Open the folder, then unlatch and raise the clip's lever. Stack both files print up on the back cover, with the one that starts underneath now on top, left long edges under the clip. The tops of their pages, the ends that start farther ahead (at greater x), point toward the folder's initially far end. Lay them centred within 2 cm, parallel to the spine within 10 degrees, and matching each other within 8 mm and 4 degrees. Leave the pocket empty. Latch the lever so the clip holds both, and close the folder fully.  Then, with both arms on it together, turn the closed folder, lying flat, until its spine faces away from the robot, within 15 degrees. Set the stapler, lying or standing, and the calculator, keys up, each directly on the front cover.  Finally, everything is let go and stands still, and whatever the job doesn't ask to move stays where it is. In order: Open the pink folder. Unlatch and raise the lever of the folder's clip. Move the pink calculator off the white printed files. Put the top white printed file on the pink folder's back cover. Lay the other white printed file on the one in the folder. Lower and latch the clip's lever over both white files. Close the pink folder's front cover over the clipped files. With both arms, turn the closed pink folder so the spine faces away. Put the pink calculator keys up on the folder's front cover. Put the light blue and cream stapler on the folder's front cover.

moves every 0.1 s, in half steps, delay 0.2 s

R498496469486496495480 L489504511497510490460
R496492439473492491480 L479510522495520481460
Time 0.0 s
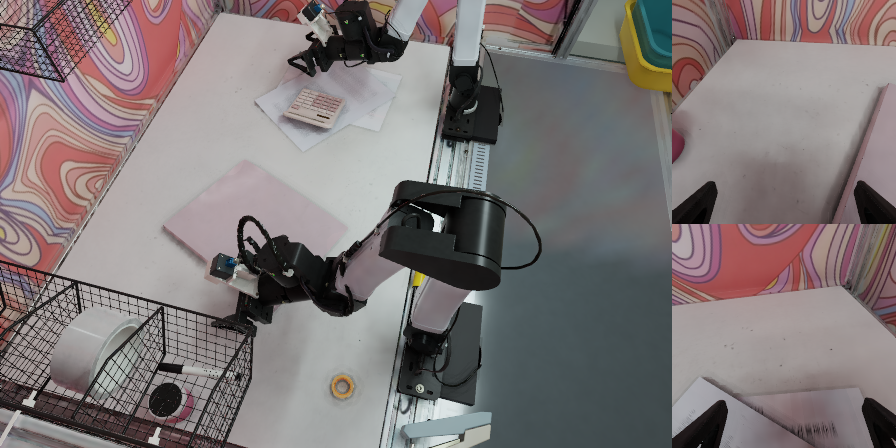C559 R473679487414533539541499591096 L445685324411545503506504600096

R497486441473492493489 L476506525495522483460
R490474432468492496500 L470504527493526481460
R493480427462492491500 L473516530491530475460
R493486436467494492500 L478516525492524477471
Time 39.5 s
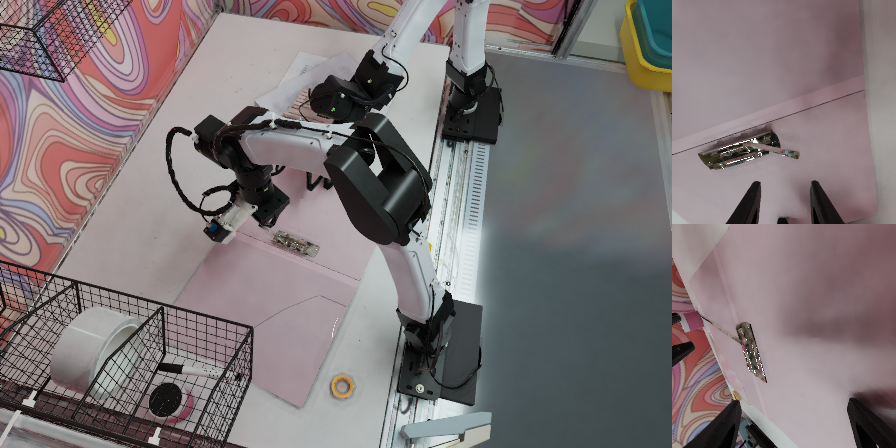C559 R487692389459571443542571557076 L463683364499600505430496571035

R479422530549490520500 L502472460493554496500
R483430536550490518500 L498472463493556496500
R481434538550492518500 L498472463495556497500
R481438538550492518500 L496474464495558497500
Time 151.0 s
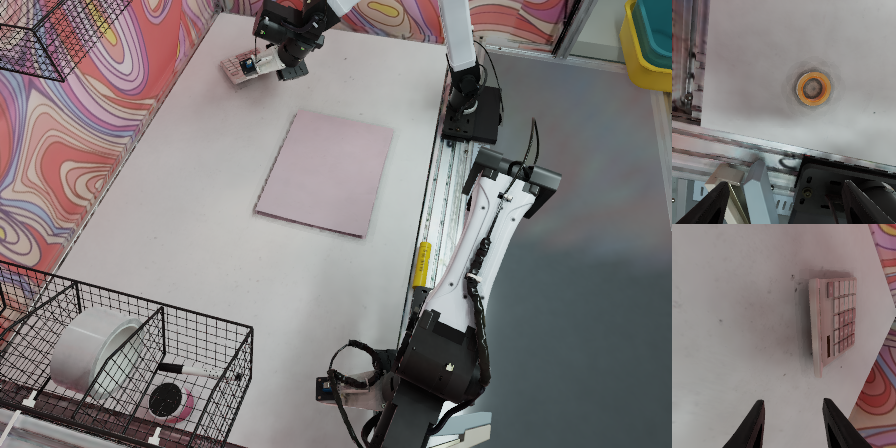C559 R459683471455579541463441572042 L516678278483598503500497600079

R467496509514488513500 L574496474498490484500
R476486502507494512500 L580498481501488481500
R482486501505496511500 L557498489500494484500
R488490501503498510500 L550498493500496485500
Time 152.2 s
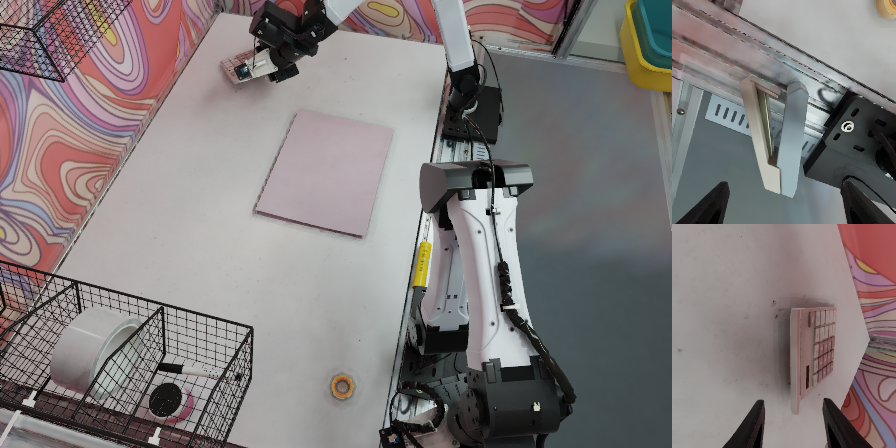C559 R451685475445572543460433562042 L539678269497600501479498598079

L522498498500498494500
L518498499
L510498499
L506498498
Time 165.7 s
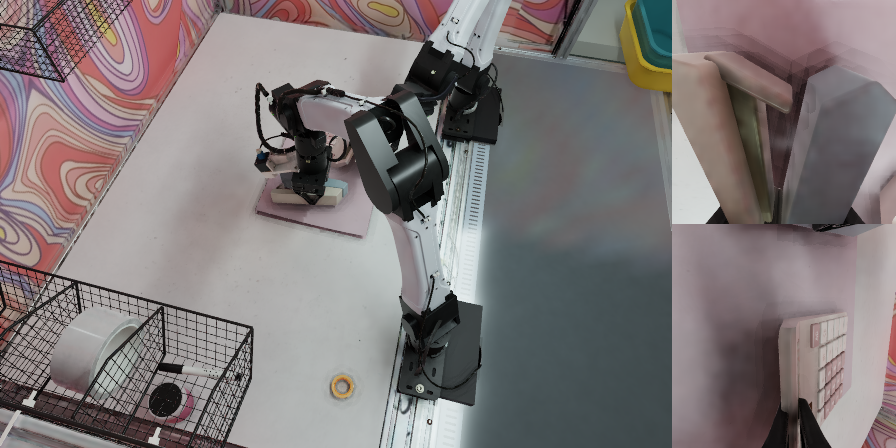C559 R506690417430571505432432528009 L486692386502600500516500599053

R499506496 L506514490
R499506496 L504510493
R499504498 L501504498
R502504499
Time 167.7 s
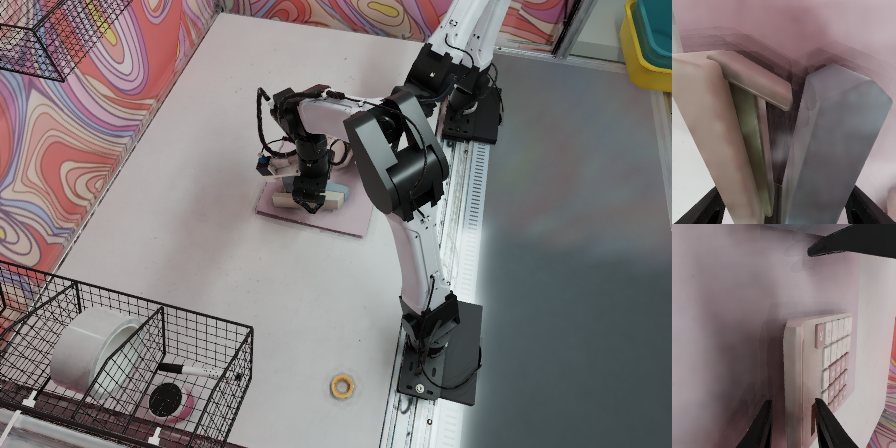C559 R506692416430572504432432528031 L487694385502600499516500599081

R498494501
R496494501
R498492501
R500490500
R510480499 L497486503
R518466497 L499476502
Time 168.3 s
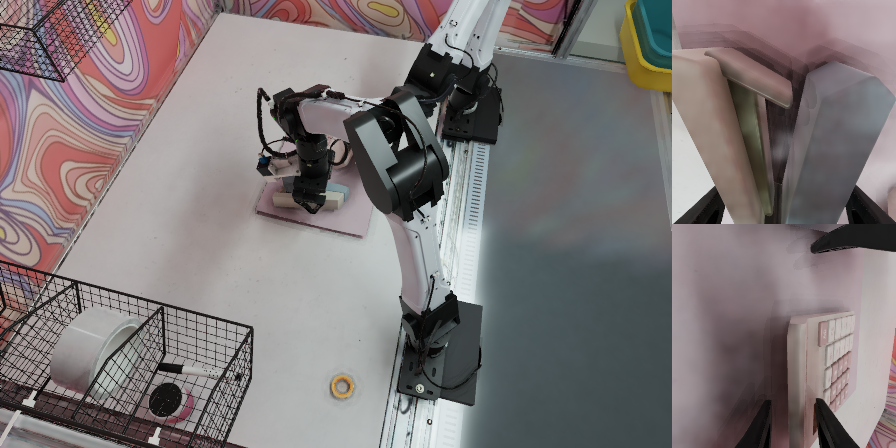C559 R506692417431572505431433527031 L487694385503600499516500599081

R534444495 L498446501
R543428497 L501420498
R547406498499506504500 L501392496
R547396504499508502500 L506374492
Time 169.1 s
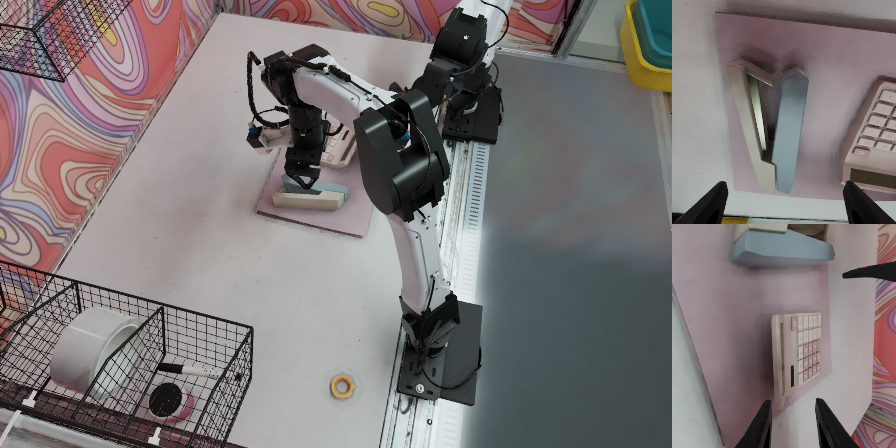C559 R516674413429571500432432528031 L485675388502600500517499599081

R500492506 L506482490
R498492501 L503482495
R498492499 L503484497
R495492497 L501486498
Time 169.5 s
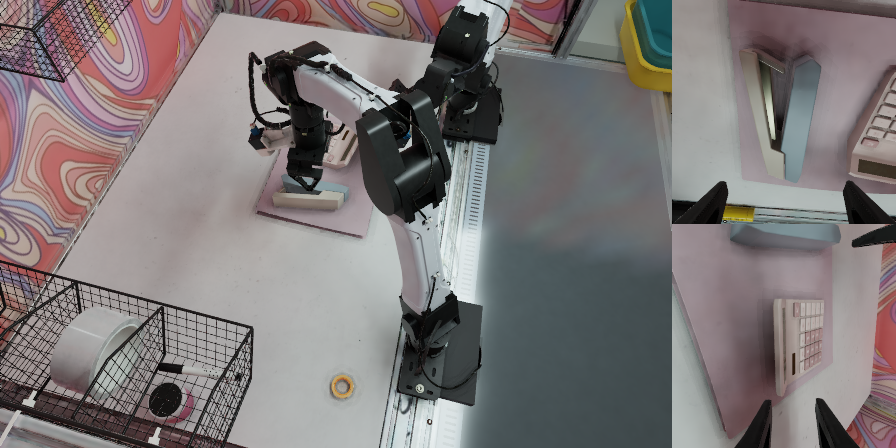C559 R517674416431572504432432527032 L486674386504600498517502599081

R495494497 L501494498
R497496497
L501506498
L501506498
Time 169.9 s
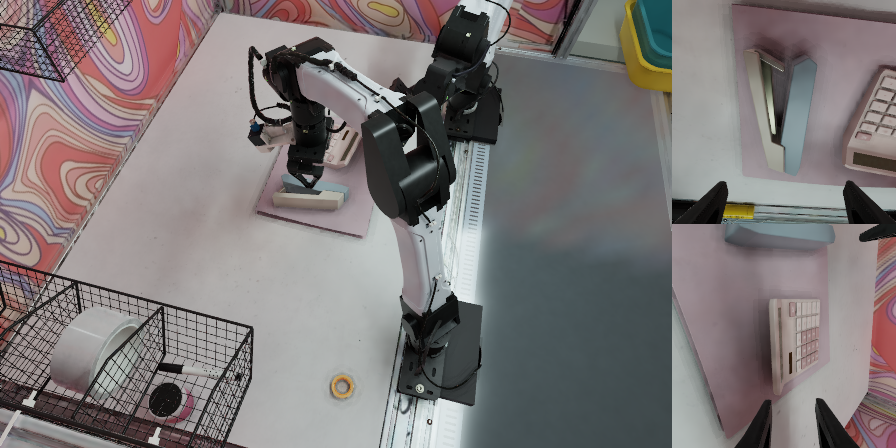C559 R517673416430571505433431528032 L486672385502600500517500599081

L501506498
L502504499
L500504500
hold
hold
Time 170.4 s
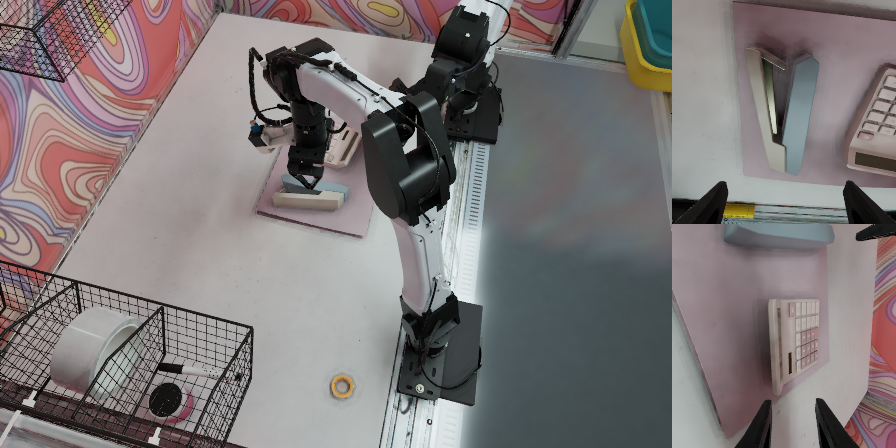C559 R517673416430571505433431528032 L487672385503600499517500599081

hold
hold
hold
hold
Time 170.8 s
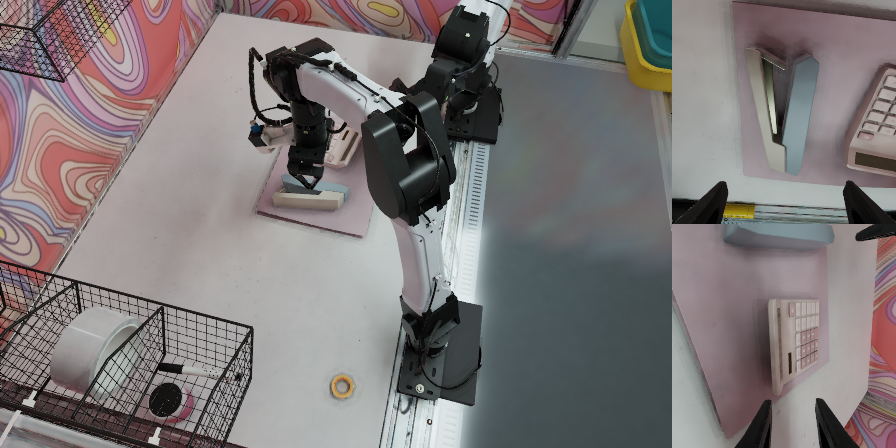C559 R517673416430571505433431528032 L487672385503600499517500599081

hold
hold
hold
hold
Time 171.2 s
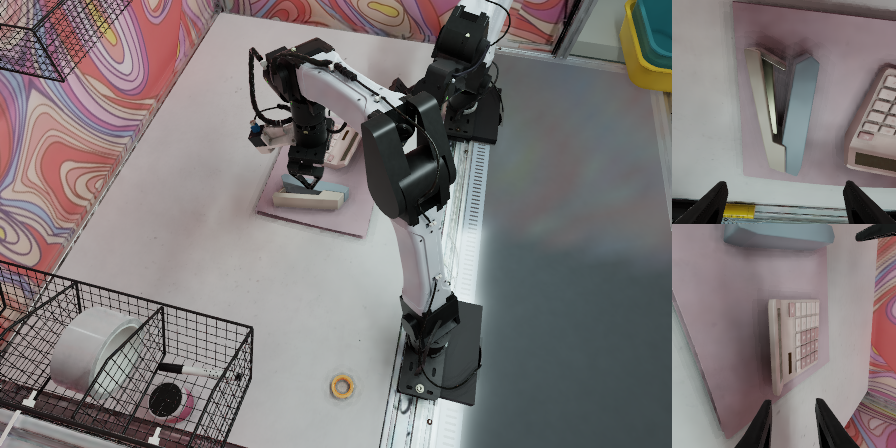C559 R517673416430571505433431528032 L487672385503600499517500599081

hold
hold
hold
hold
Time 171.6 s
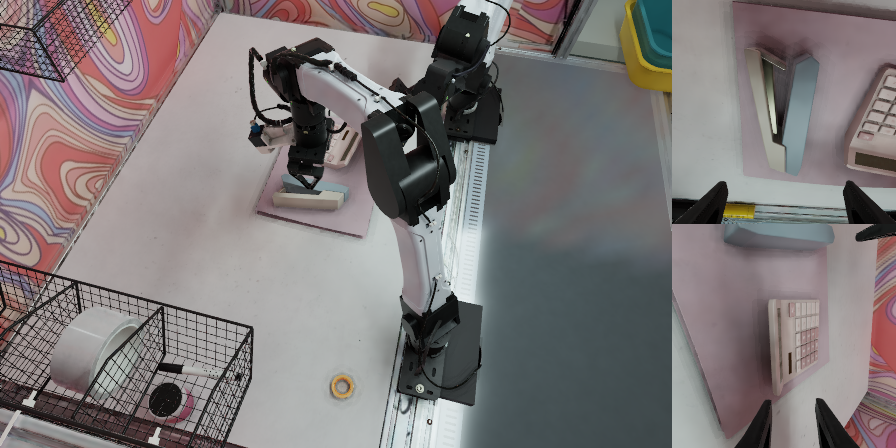C559 R517673416430571505433431528032 L487672385503600499517500599081

done
